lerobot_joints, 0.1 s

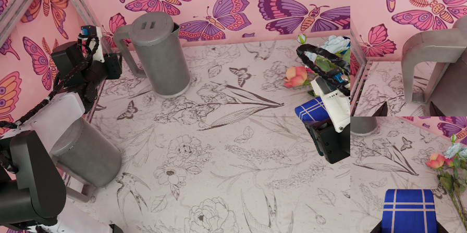R joints 36 61 54 -31 9 0, 284 -129 225, 72 33 -61, 48 -87 9, 52. L joints 14 98 67 7 14 5, 508 391 209, 92 -2 -39, -2 -100 2, 45. Camera -2 4 700, 50 27 -82, 14 -96 -23
{"right_j1.pos": 36.5, "right_j2.pos": 60.6, "right_j3.pos": 53.8, "right_j4.pos": -31.2, "right_j5.pos": 9.2, "right_j6.pos": 0.3, "right_grip.pos": 56, "left_j1.pos": 14.1, "left_j2.pos": 97.5, "left_j3.pos": 66.7, "left_j4.pos": 7.4, "left_j5.pos": 14.1, "left_j6.pos": 5.4, "left_grip.pos": 49}

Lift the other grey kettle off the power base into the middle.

{"right_j1.pos": 36.5, "right_j2.pos": 60.6, "right_j3.pos": 53.8, "right_j4.pos": -31.2, "right_j5.pos": 9.2, "right_j6.pos": 0.3, "right_grip.pos": 11, "left_j1.pos": 14.1, "left_j2.pos": 96.7, "left_j3.pos": 66.8, "left_j4.pos": 8.7, "left_j5.pos": 14.1, "left_j6.pos": 5.3, "left_grip.pos": 47}
